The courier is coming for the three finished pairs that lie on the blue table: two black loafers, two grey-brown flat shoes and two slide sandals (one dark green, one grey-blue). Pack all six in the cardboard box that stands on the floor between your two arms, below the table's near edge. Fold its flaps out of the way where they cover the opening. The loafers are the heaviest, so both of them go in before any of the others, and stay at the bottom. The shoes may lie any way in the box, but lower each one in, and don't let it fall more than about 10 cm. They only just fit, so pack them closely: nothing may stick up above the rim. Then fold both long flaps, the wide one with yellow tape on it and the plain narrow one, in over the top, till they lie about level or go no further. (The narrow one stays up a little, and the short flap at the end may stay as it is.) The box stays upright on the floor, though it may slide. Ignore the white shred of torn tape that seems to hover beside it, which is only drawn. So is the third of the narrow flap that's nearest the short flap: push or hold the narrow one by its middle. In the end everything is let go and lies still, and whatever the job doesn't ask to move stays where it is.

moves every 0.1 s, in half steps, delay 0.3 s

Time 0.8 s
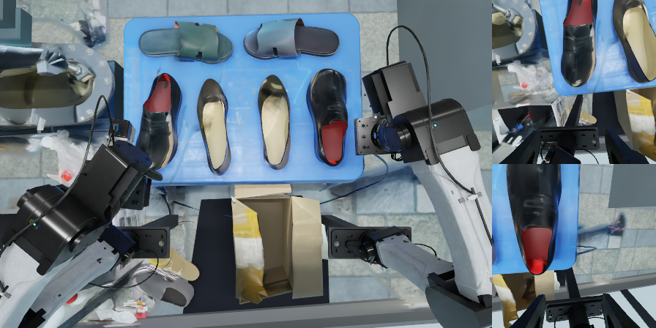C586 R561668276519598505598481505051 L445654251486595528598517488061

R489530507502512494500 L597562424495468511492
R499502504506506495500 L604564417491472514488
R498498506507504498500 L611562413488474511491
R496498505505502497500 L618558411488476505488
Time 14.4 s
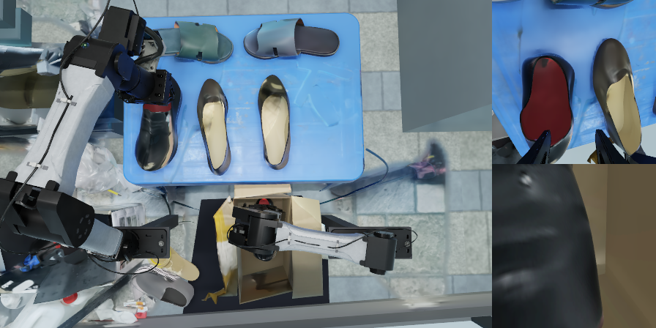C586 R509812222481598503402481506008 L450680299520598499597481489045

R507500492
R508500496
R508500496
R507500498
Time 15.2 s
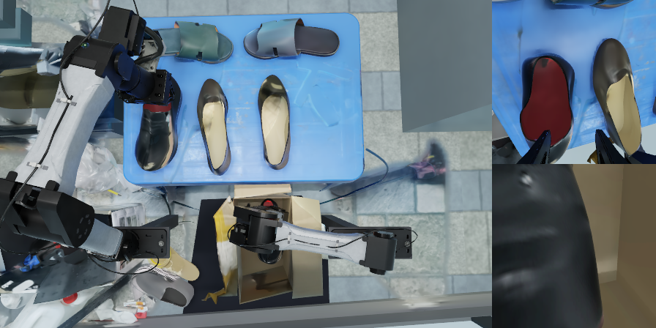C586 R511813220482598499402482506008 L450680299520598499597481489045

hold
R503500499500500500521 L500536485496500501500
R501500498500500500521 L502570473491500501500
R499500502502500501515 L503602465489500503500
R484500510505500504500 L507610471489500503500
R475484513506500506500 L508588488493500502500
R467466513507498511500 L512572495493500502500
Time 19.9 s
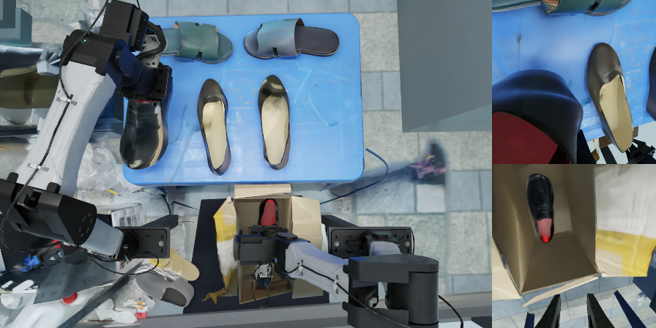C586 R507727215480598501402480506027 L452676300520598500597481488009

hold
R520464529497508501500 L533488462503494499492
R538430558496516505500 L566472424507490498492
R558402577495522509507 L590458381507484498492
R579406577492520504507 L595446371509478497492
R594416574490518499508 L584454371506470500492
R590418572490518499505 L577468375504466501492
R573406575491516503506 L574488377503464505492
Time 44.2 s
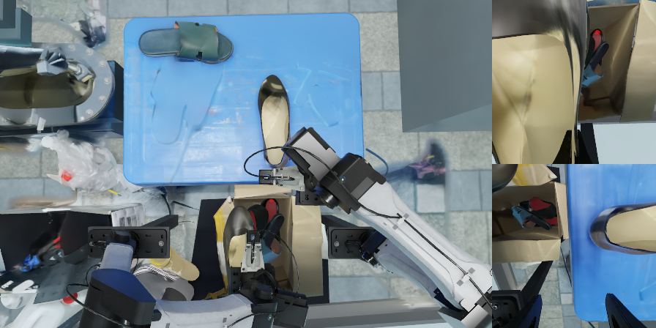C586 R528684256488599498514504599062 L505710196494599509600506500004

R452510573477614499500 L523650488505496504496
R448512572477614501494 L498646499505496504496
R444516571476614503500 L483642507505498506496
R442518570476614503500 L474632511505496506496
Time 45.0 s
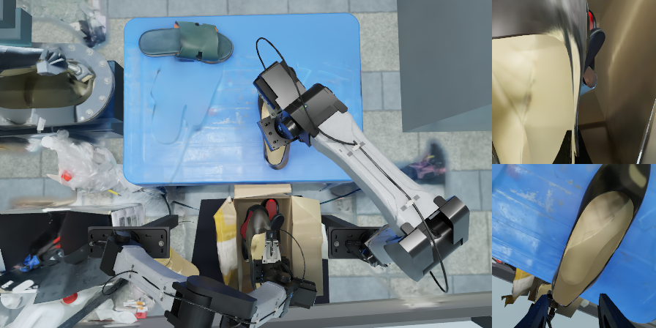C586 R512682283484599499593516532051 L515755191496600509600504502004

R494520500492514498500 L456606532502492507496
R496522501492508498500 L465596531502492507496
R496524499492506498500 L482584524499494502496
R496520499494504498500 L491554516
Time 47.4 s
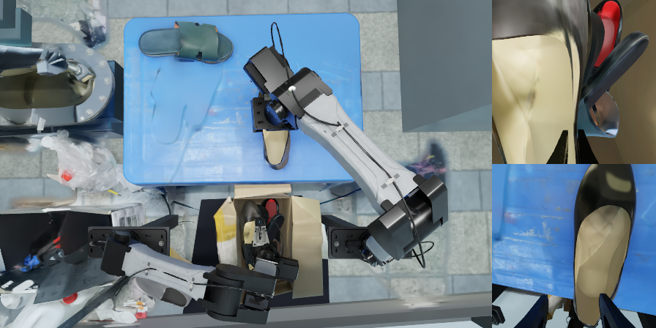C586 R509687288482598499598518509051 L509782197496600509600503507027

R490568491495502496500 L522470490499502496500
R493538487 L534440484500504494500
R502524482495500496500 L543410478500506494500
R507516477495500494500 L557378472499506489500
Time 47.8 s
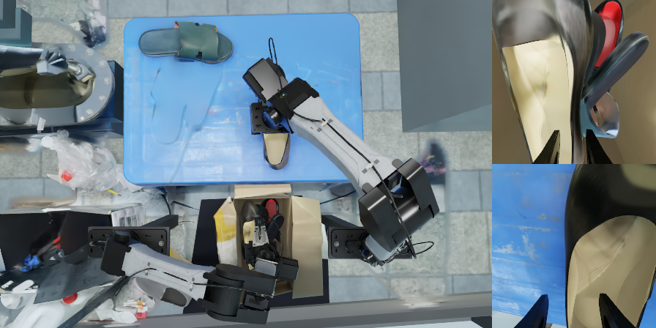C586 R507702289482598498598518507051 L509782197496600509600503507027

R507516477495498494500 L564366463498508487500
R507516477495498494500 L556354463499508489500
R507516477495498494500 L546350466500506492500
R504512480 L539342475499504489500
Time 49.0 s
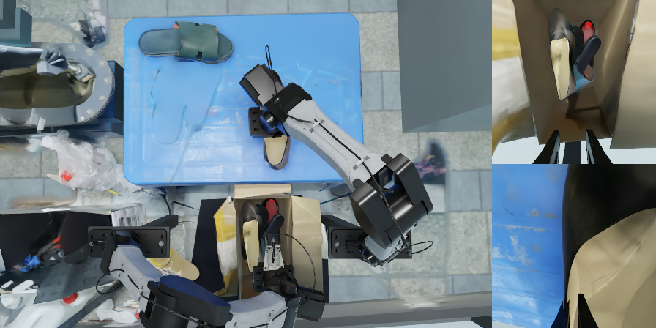C586 R507705286483599496598517507008 L515728192495599510600505504027

R500498500 L503480497
R493462510503500503494 L505480497
R486426519506500506494 L503484497
R489394513505500504494 L501490498
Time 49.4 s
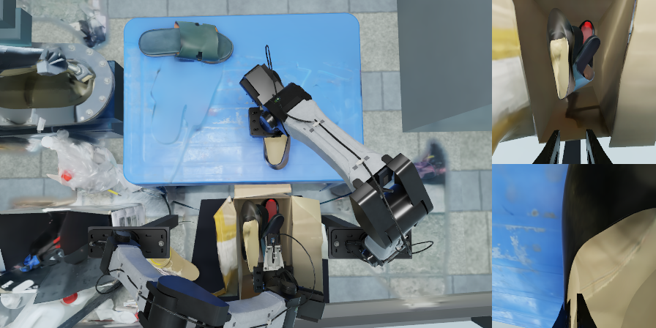C586 R507705286483599496598517507007 L515728192495599510600505504027

R489370513506500506494
R489394515510500509494
R486424519515500513494
R486446519513500511494
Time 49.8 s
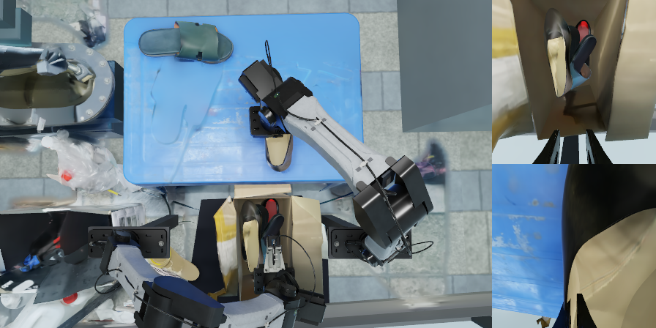C586 R509697284488599490599512507007 L515726192497599510600503503027

R489456515510500509494
R489456515512500510494
R486458517512500510494
R489460513510500507494
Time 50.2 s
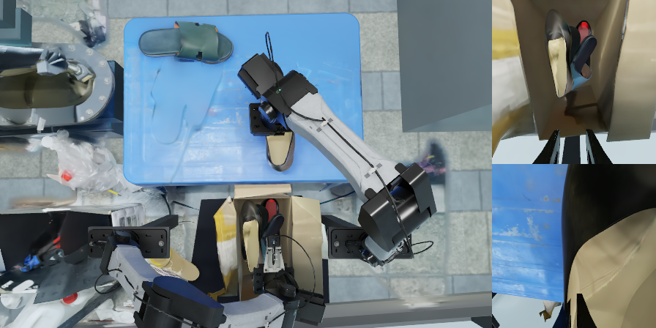C586 R509693285487599492599513507007 L515726192496599510600503502027

R493470508506500506494
R498486506
R502498501
hold
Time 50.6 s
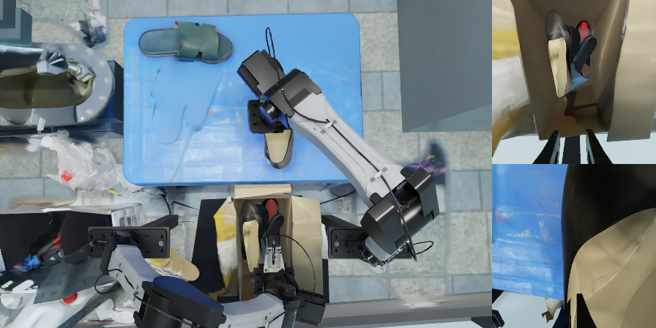C586 R507687287483599496598517507007 L515726192496599510600503502027

hold
hold
hold
hold
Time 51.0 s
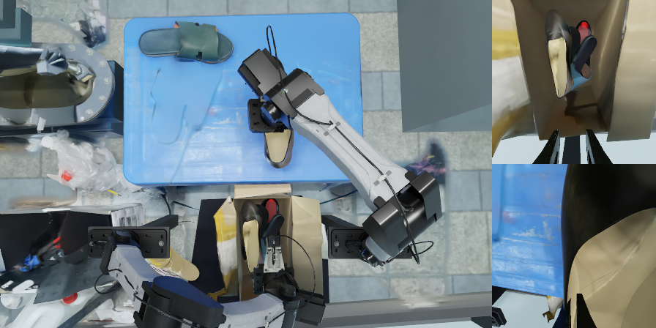C586 R507687286483599496598517507007 L515726192496599510600503502027

R530504453 L464486527502508501500
R558506407501500498494 L428470555503518499500
R586506368501500496494 L407458576505524497507
R584506359 L405452588505528497507
R584512359502500494494 L403456595506532500507
R585520361500502492494 L401460597508536500500
R578524359501502490494 L411456604508540500506
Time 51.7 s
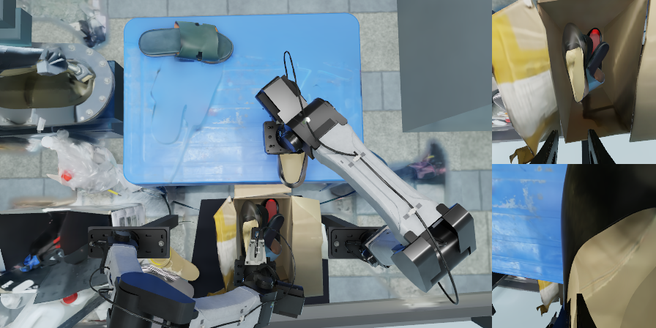C586 R516686272482598497598518508007 L501720199496599511600505494032

R573526355501504490494 L419452611510544501505
R554528347500506487494 L426448622510548503507
R538528346500510487494 L423448625511552505505
R516534350501516484494 L426452628512556508507
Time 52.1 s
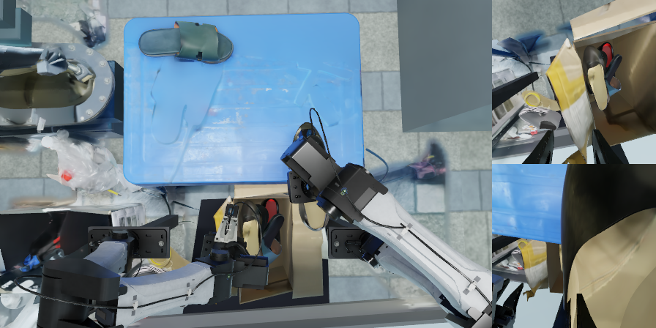C586 R528684248482598499598518512007 L483711215499599514598504480040

R504540359503522482494 L428456628512562508505
R474566381507528479494 L435470635513566511508
R449588402510532480494 L442478639511570512506
R441634435512530481494 L453486638507574511508
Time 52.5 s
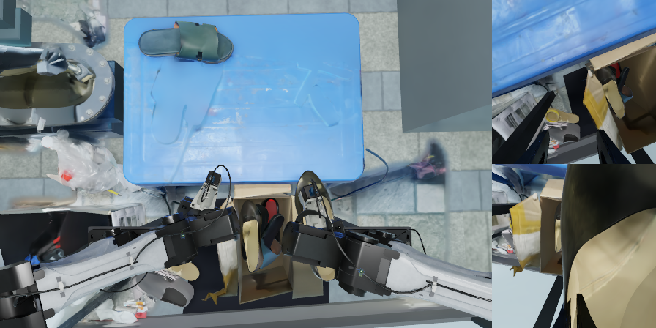C586 R531685216484599498596516523007 L469700240504598520592504462050

R443658461512524487494 L470482644507576504506
R460672479512518487494 L480474651508578500508
R488678486515512479494 L479470648509578499506
R502676486512508481494 L482468652510576495509
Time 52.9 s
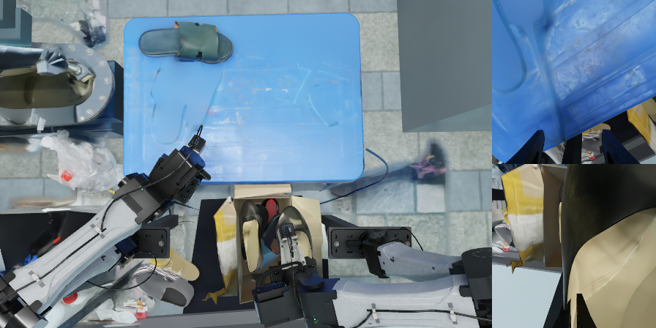C586 R518698200486599499598514516007 L457697260503597524582511444059

R506676487512504483494 L483468654511576493507
R524668503511504485494 L492470659511574491510
R537660516511504487494 L498472659510572488507
R543646524510502488494 L505474659509570486509
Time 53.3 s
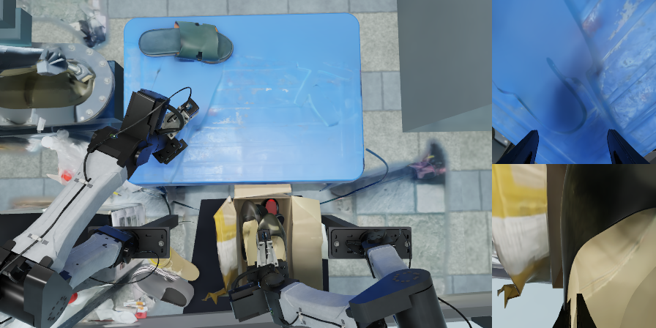C586 R507728194487599501599513511007 L449692287510596526559515421072

R557644531512502487494 L507474659509568484506
R563638534513502485494 L502474660511566485510
R560630536512504487494 L500476661514564483507
R555618538512504489494 L498482648514558483500
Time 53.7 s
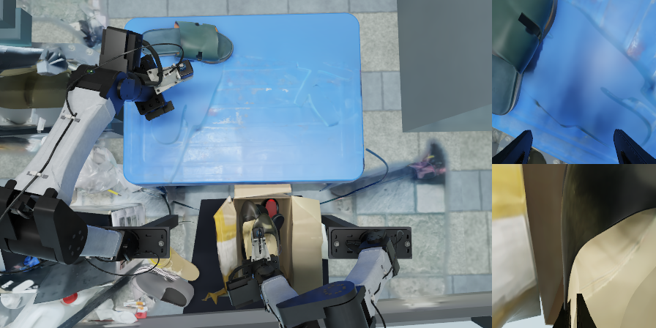C586 R505748193486599501599514510007 L446688309519596523535515408082

R546608540508504494494 L497488631512554483500
R537592535508504496494 L501500584509538484500
R533582534508504496494 L507510552513524485500
R533556529508502494494 L508510521506512487500
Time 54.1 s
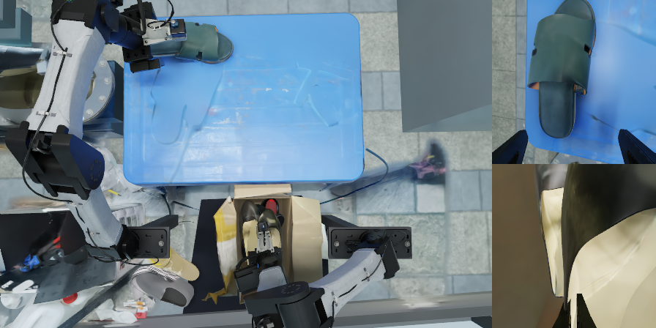C586 R509770194486599502599513510007 L444682335529594516505515401090

R533534527509502492494 L508508515504506489500
R533522523509500492494 L506510514501502490500
R533520523508500494494 L505514512499500489500
R535520523509500492494 L501516509499500491500
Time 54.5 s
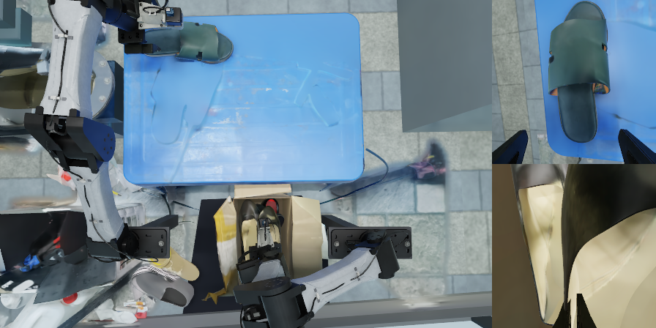C586 R509777196485599502599515509007 L444682340532593517496519402090

R537520522509500492494 L498514506497500495500
R533514521507500492494 L499508504
R524508516506500495494
R517504512
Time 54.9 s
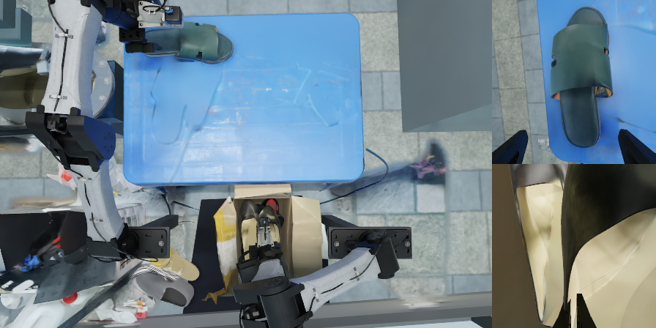C586 R510779197486599503599514509007 L445683341536592517496519402090

R515502507
R511502504
R504500501
hold
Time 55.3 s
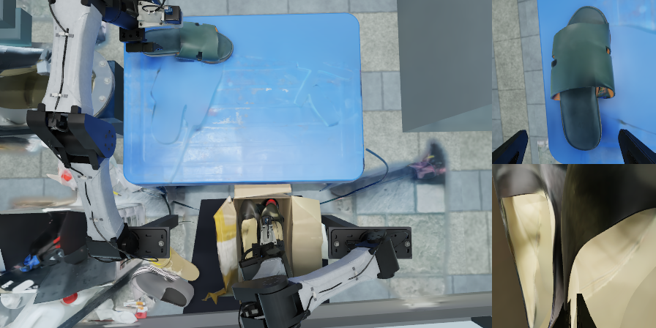C586 R512780199487599505599512509007 L445684341537592516496519402090

hold
hold
R503500499498500499522 L497536489489498501500
R501500498498500499522 L497572476480496502500
R501500498498500499515 L497604484479496502500
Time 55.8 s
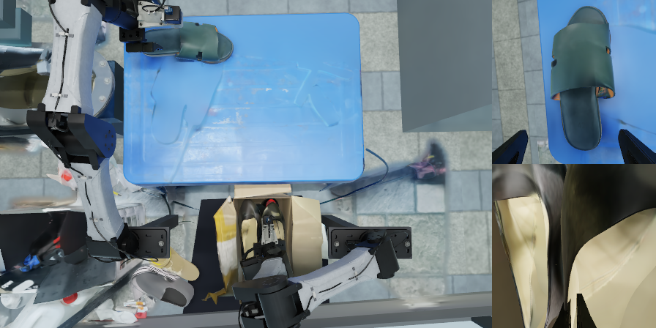C586 R513780199488599506599512509007 L445684341537592516496519402090

R495500496 L497612497480494502500
R484480491497500503500 L498588508487494500500
R471462485496500505500 L498570508491496501500
R461424477496498507500 L498548506496496501500
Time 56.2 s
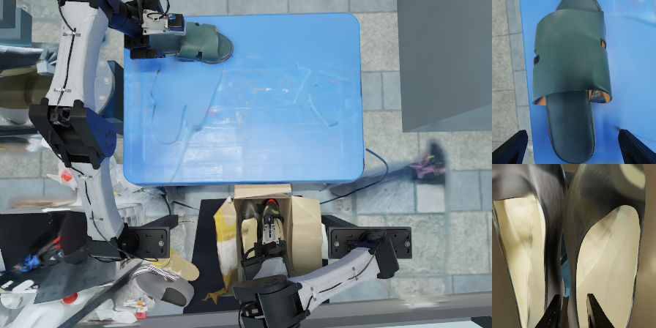C586 R514780199488599506599511509027 L445693340536593511496513401090

R445390468495498511500 L499538504
R439362462494498513500 L497540503
R445350462492498512500 L498544506496496501500
R461340465493498510500 L498538506
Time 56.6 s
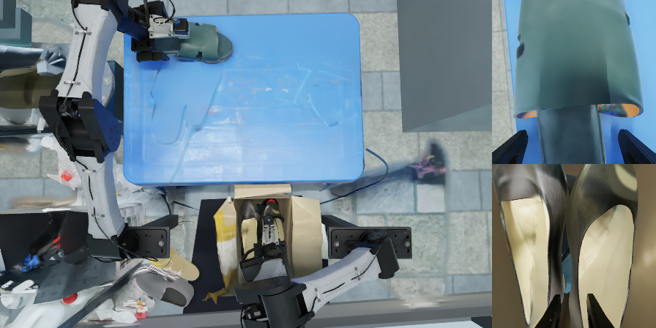C586 R511772198489599506599510509027 L445703342536593510497512401090

R468336467493498508500 L497526503
R497334482495498503500 L498516499
R522334496498500499500 L498514499
R513388493 L498514499
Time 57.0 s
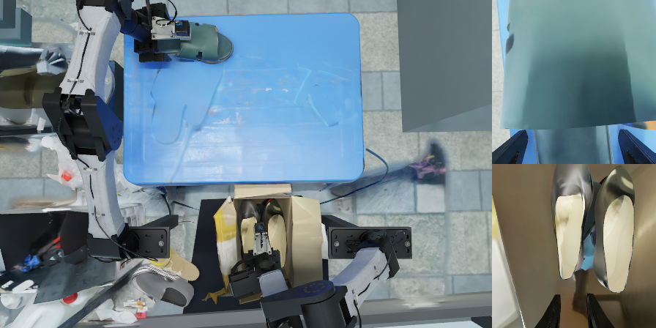C586 R506747196488599506599512510027 L445706342536593509497511401090

R499444489496500507500 L498514499
R503486490 L498514499
R505492491 L499514497
R505492491 L499514497
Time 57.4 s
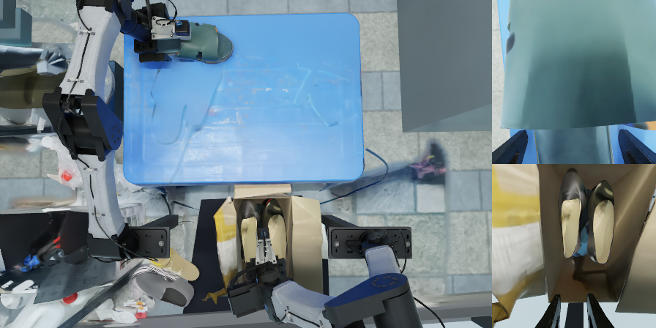C586 R508727196488599506599511510027 L445706343536593509497511401090

R505492491 L499514497
R505492491 L499514497
R502492492 L499514497
R500494494 L499512497
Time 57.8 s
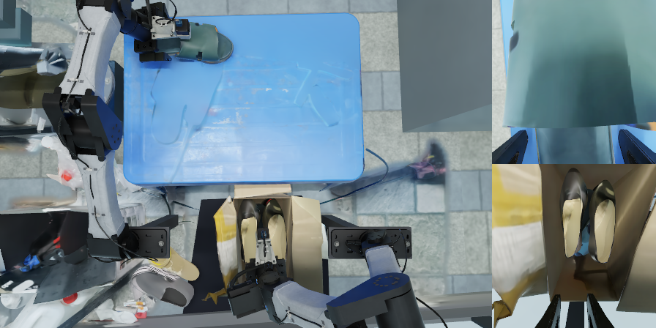C586 R508727196489599506599511510027 L445706343536593510499511401090

L499512497
L499512497497500501460
L499512497497500501460
L497508495497500501460
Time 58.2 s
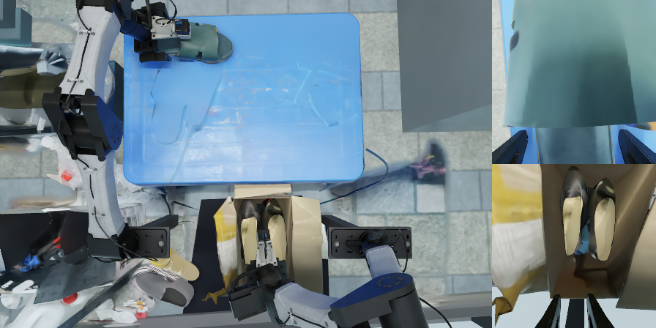C586 R508727195488599505599511510027 L445706343536593510499511401090

L497506495497500501460
L497506495497500501460
L497506495497500501460
L497506495
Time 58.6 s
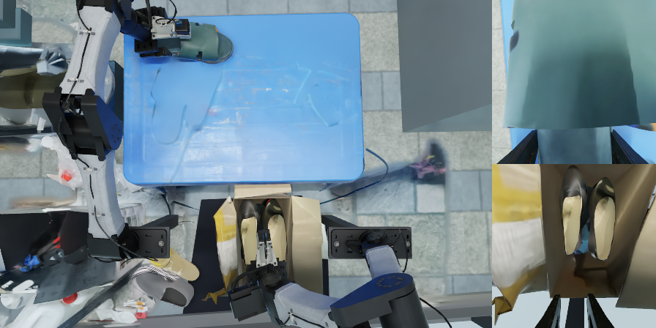C586 R508727195488599505599511510027 L445707343537592510499511401067

L497506495
L497506495
L497506495
L497472495
L497436495499500502490
L498402499510500503490
L498372506520502502490
L502376513523502499490
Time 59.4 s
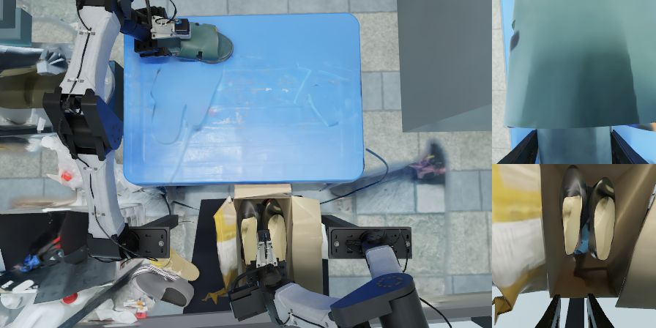C586 R508727195488599505599511510027 L445706342537593508499509400067

L502380515523502499490
L506382521526502496490
L508386521527502494490
L510386520527502494490
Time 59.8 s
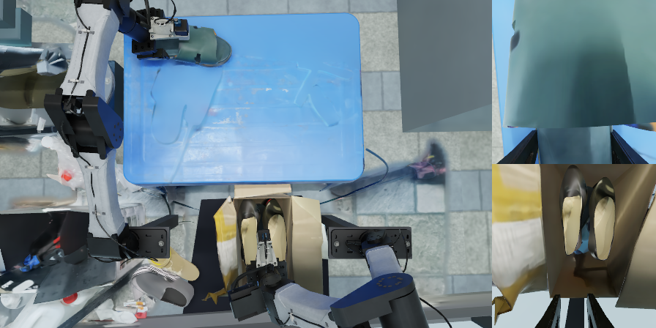C586 R508727195488599505599511510027 L444705340534594504499505400067

L511388518525502493490
L510392516523502493490
L510410516521502494490
L510436509514502494490
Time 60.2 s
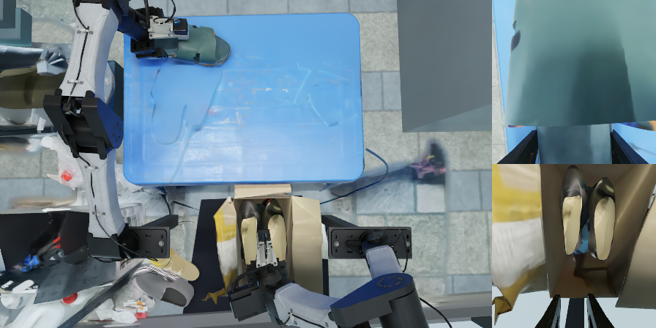C586 R508727195488599505599511510027 L443702341533594507499507400067

L507468504508502496490
L504494499
L503508497
L501508498
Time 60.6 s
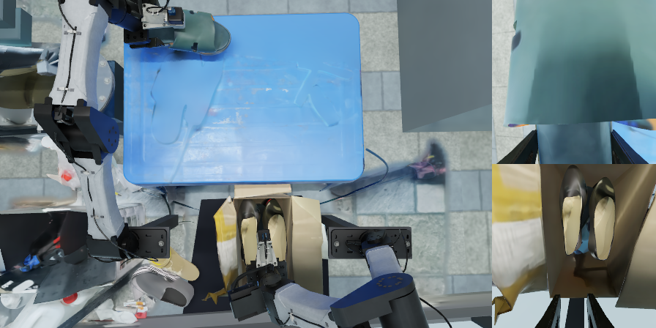C586 R508727195488599505599511510027 L444690344536592516499517402067

L501508496
L501508496
L501508498
L501508498
L501508496
L501508496
L501508498
L501506496
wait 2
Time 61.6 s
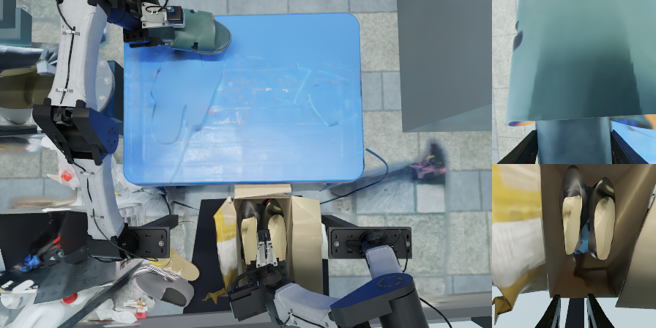C586 R508727195488599505599511510027 L445690343536592515499517401067

R513466533497500501511 L520506450500484500490
R525430567495500503511 L542506400500470500490
R545406596496498501516 L556492356497458501490
R558406608497496497511 L569472354499452502490
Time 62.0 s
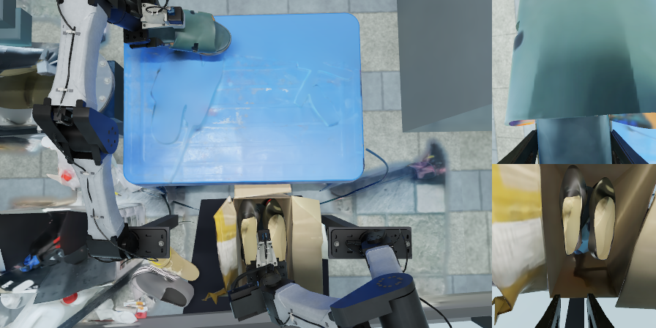C586 R509725195489599505599511510032 L445692342536592516500518402067

R571414608498492493516 L565476365501446503490
R571416606498490493512 L554494368499440504490
R574418605498488493519 L545506370496436505490
R567414607497486495514 L542506373498434506490
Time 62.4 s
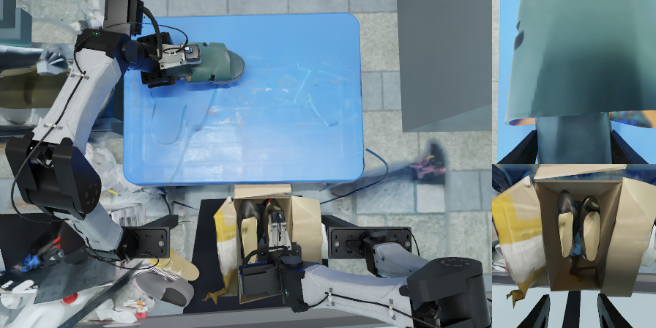C586 R518707213490599503599510505053 L457691316533591523515519403067

R559414613498484499523 L543502377503432505490
R561422620498482499517 L543500383505430504490
R565440608497480497511 L540500387507428504490
R566454598495478494500 L539500391509424505490
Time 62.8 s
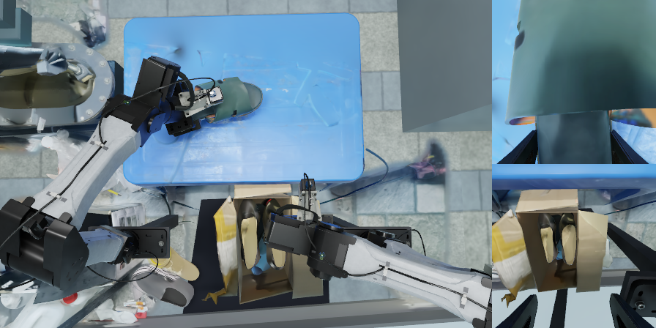C586 R533692231497600501600503502081 L468692290526593527536517408067

R538474560497478497500 L537500394511422505490
R513490531496480499500 L535500396513420504490
R500500513496484499500 L536498400518420503490
R499500510498492499500 L539496401521418500490
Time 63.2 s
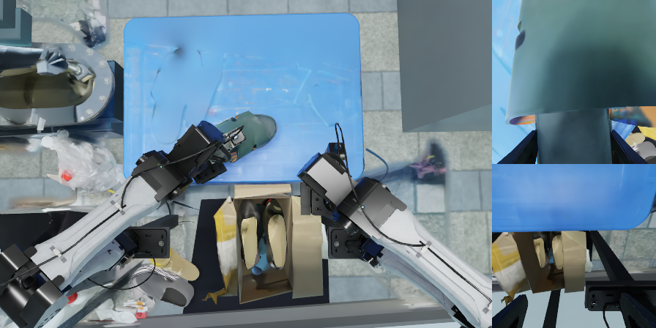C586 R545683247499600500600501504091 L479693264517594529554516417067

R497500510 L552492407526418498490
R497500510 L570486411530420491490
R498500508 L579484409531422487490
R499500504 L582488404532424485490
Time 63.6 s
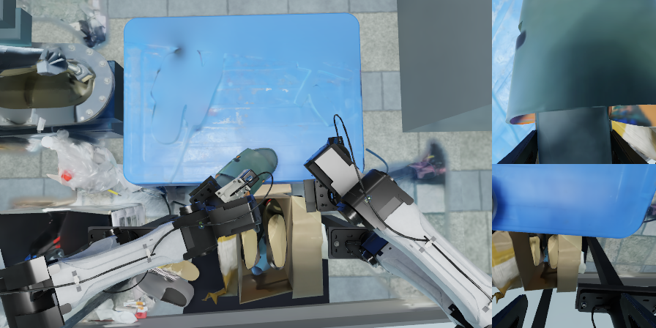C586 R545683247500600499599500511091 L484695238498595530571522433067

R497500501 L579492401531426487490
L578496397529428486490
L573504395529434488490
L566514391526438489490
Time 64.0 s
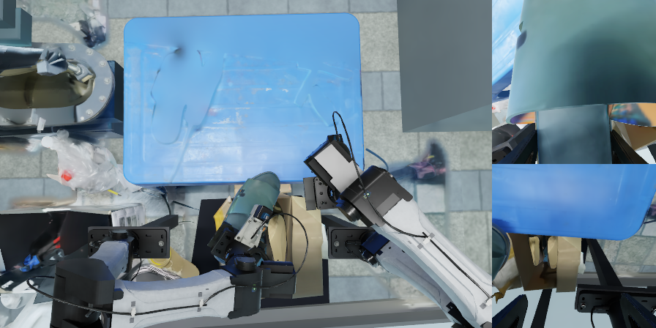C586 R545683248500600499599500511091 L494694216485593534586529458067

L557558398526446491490
L552596407523454493490
L536642440522464496490
L523670465520472498490
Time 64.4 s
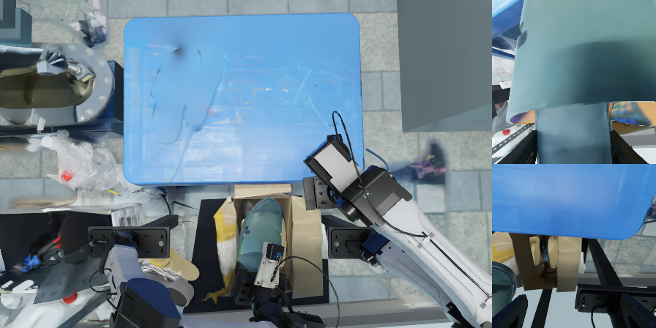C586 R545683248500600498599500511091 L504695195475590535594532485067

L518674491518480495490
L513666504518488495490
L505650518518494495490
L498642527518500497490
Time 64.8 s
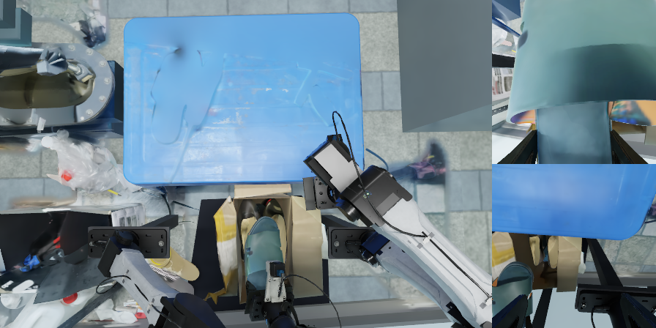C586 R545683248500600498599500511091 L508721184469590532595532501067

L492636533519502500490
L486634539521502500490
L487624548521500498490
L491612556521500494490
